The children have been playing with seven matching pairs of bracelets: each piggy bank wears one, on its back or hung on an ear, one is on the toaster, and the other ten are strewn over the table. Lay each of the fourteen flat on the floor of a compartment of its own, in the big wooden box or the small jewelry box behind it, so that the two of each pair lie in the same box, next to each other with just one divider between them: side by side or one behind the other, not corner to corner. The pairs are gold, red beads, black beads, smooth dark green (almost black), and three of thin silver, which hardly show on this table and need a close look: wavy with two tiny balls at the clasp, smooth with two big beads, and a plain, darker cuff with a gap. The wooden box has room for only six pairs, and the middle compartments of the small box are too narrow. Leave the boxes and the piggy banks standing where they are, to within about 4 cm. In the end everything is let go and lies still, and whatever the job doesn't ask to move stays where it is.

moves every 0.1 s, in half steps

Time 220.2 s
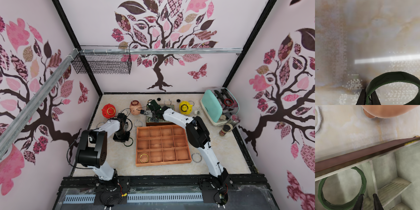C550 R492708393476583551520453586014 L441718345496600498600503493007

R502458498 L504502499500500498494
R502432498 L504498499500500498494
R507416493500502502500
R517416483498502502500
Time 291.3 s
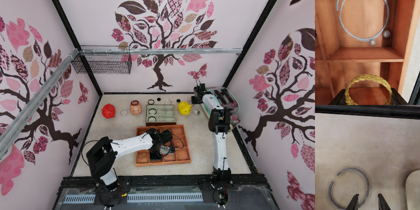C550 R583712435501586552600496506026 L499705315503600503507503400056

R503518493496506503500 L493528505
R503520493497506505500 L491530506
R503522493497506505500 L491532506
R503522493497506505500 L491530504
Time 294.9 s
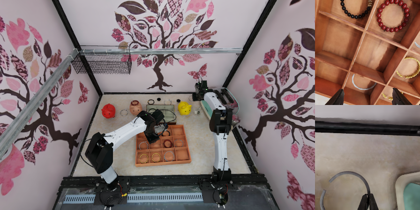C550 R583701437501581559600496504005 L492690341505599512550508414062

R498366498525500502496 L424468645511412504500
R482372469514502502496 L422468646514412502500
R469378440505504503496 L418468644516414499500
R450392399493508505496 L414470645518416497500
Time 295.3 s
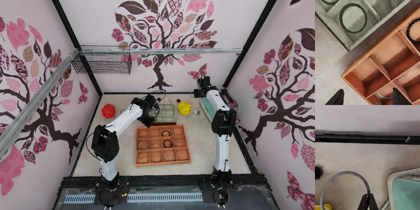C550 R583687433501578562600496503005 L482684366501598520581511443062

R432408370485510507496 L410472648520416497500
R418434348481512507496 L409478642522420496500
R419450340481516507496 L409482638524424496500
R428474334481518505496 L412488625524432496500
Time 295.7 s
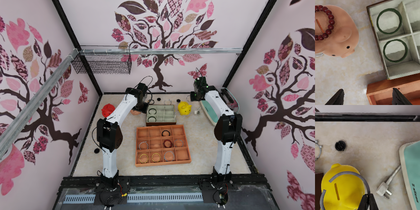C550 R569679412501584554600498501005 L470679389496595531597511478062

R434490335482520503496 L413490617525438494500
R441510340484520501496 L417494604523446494500
R444520345486518498496 L422496599526450495500
R451530362487514496496 L431500589524456496500
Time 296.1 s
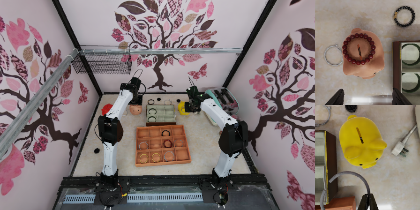C550 R558683387504590543600497498005 L460678403491592538600508503062

R455534374489512494496 L437504578522462498500
R463534393490508492496 L444508563516468499500
R466534402490506492496 L449508554514474500500
R476528419492504489496 L459510542511480502500
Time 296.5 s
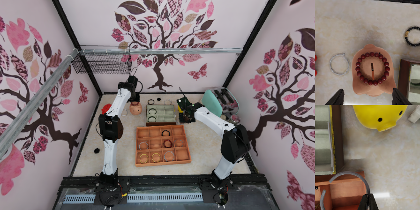C550 R549692370508593535600492499005 L454679411489590541599506515062

R480524430492504489496 L465510531509484503500
R486518446494504489496 L474508525507486503500
R492516455494502489496 L478504522507488503500
R502516467494504491496 L477504520507490503500
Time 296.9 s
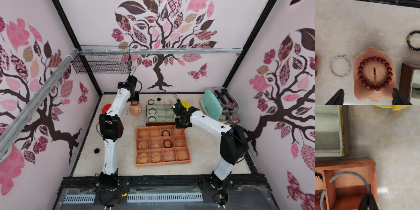C550 R544695363510594532599489501004 L453680412488590541598505517062

R508516474494504491496 L476506516505490505500
R511514480495504493496 L476506516505490505500
R511512482497504492496 L476506516505490505500
R511510482497502492496 L476506516505490503500
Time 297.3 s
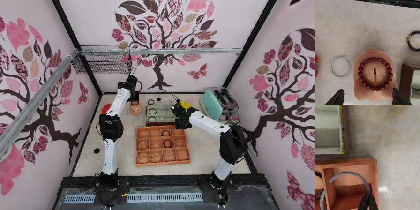C550 R544696363511594531599488500004 L453680412488590542598505518062

R511508482497502492496 L476506516505490503500
R511508484497502492496 L476506516505492503500
R511508484497502492496 L476506516505492503500
R511508484497502492496 L476506516505492503500
R511508484497502494496 L478506516505492503500
R511508484497502494496 L478506516505492503500
R509506484497502494496 L480506516505492503500
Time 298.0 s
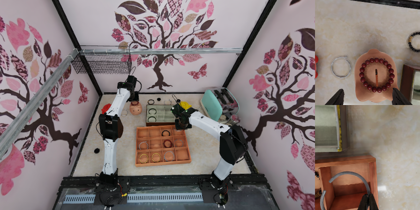C550 R545697362512594530599487500004 L452680412487590542598505519062

R506502489 L484504513505492503500
R506500489 L484504513505492503500
R506500491 L484504513505494503500
R506500491 L486504513505494503500
R506500491 L486506513503494504500
R506500491 L486506511503494504500
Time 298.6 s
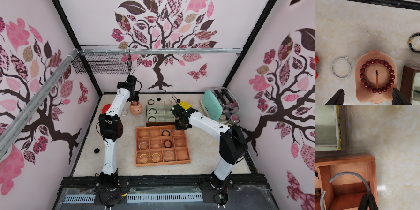C550 R545697362513595530599487500004 L452680413487590542598505519062

R507500493 L486506511503494504500
R506500491 L485504509503494504500
R506500491 L485504509503494504500
R507500493 L485504509503494504500
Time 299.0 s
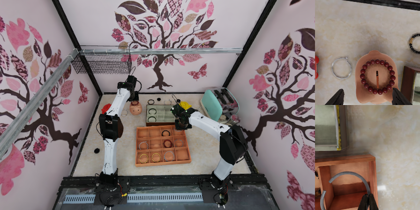C550 R545697362513595530599487500004 L451680413486590542598506520062

R505500491 L487504508503494504500
R506500491 L489504508
R507500493 L493502505
R507500493 L497500505
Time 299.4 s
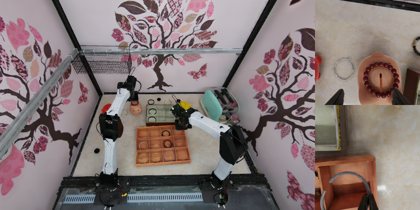C550 R545697362513595530599487500004 L450681414484589542597507521062

R507500493 L499500504
R505500491
R506500491
R505500493
R505500493
R505500493
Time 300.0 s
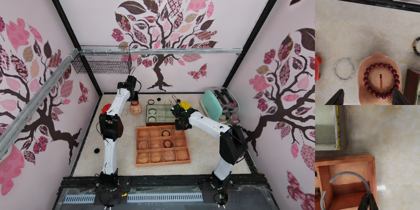C550 R545697361513594530599486500004 L450681414484589542597507522062

R505500493
R505500493
R505500493
R503500493
R501500496
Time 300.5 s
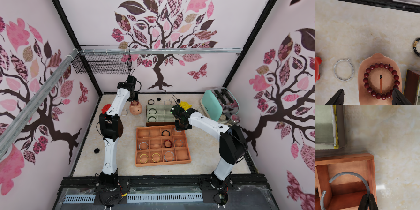C550 R545697361514594530599485500004 L450681414484589543597507522062

hold
hold
hold
R498502500 L498500502502500500466
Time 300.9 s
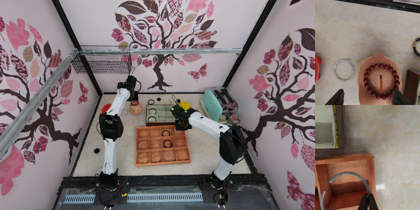C550 R545697361514594529599485500004 L450681414484589543597507522054

R496508501 L496504503502500500466
R492512501500498500496 L497506505502500498481
R489516504 L494512503502500498500
R489516508 L496514499
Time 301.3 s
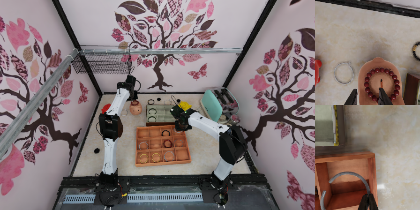C550 R545698360514595529599485500004 L449681416484588545597506523028

R491520508 L497516496
R493522507 L500508498502502498500
R493518507 L502504500
R493520507502498500496 L502506498501502496500
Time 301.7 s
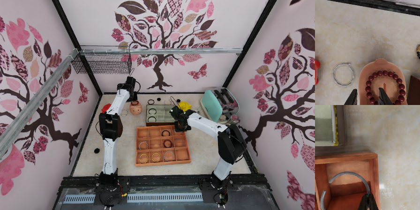C550 R544700360515595529599484501004 L448684416484588544597506523028

R493520507 L502498500503502495500
R495520507 L502500498501502494500
R495522507 L501500496501502494500
R495522509 L502502498501502494500
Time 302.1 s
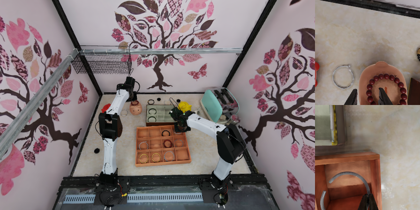C550 R544703360515595529599484501004 L447684417484588545597505524028

R493520507 L503502495501504494500
R493520507 L505502495501504494500
R493520507 L505504495501504494500
R495520507 L505500495503504493500
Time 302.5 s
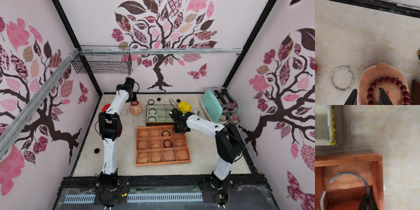C550 R544705360515594529599484501004 L447686418486588545597503524028

R495522507 L505498495503504493500
R495522507 L505496493503504493500
R493520507 L505488495505504493500
R493520507 L505488493505504493500
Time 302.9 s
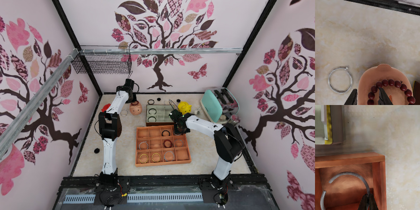C550 R544708360515594529599484501004 L447690418487588545597502524028

R494522509 L507486493505504495500
R495520507 L507480493505504495500
R495522507 L508476490505504495500
R495522507 L508476488505504495500
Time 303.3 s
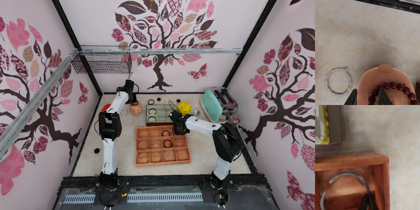C550 R544710360515594529599484501004 L446692418487589545597502524028

R495518507 L508478486505504495500
R495516507 L508476486505504495500
R500500500500500500496 L500500500500500500500
R500500500
